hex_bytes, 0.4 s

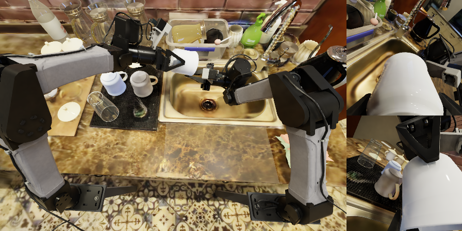R 51 446 390, -99 -8 12, 14 -59 80, 8. L 5 391 413, 92 35 18, 35 -53 -77, 91. Camera 734, -2 90 43, 100 2 0

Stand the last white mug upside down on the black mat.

8008008008007FF80AFFF7F080480C7FC7F97F0002
